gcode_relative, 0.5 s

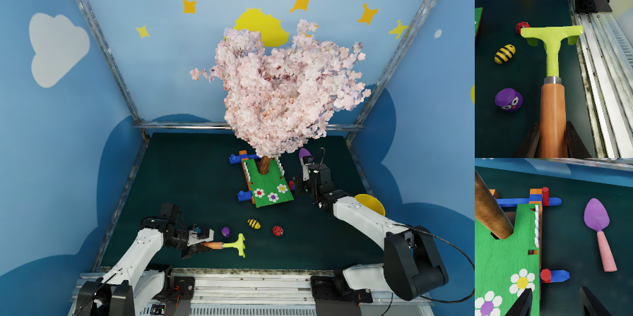R 381 -207 129, 78 10 -62, 15 -99 3, 47. L 120 155 81, 0 -83 -55, -100 0 1, 22. Camera -126 62 870, 64 0 -77, 1 -100 1

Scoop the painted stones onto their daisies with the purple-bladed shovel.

T1 G91 G1 X31.2 Y-49.2 Z-23.9 A-1.1 B-0.7 C-1.2 S48.2
T2 G91 G1 X0.1 Y0.4 Z-0.6 A0.2 B0.0 C0.0 S0.0
